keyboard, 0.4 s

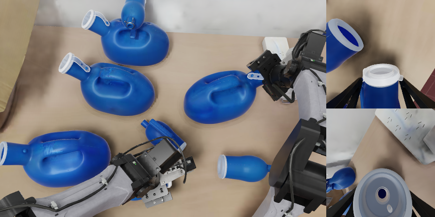R 313 736 493, -21 81 55, 65 54 -54, 80. L 21 818 208, 23 95 22, 34 14 -93, 80. Camera 853, 4 89 46, 100 -5 0

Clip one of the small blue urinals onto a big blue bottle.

R> x41 L> x42
